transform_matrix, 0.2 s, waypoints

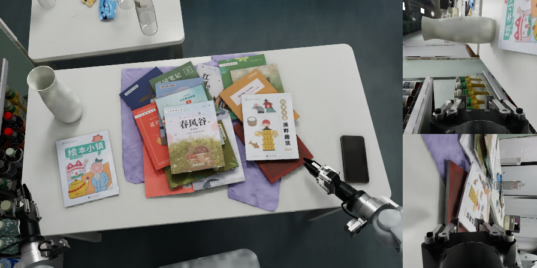R 407 -384 61, 82 43 -38, 34 18 92, 30. L 500 464 108, 96 20 -18, -17 -4 -98, 30. Camera 185 -4 1133, 33 -7 -94, -20 -98 0
right matrix: -0.471 0.336 0.816 0.407 0.882 0.180 0.435 -0.384 -0.001 0.924 -0.382 0.061; gripper: 0.030
left matrix: 0.206 -0.171 0.963 0.500 -0.978 -0.043 0.202 0.464 0.007 -0.984 -0.176 0.108; gripper: 0.030

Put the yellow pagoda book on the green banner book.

right matrix: -0.468 0.342 0.815 0.405 0.884 0.181 0.431 -0.392 0.000 0.922 -0.387 0.056
left matrix: 0.199 -0.168 0.965 0.501 -0.980 -0.046 0.194 0.463 0.012 -0.985 -0.174 0.108
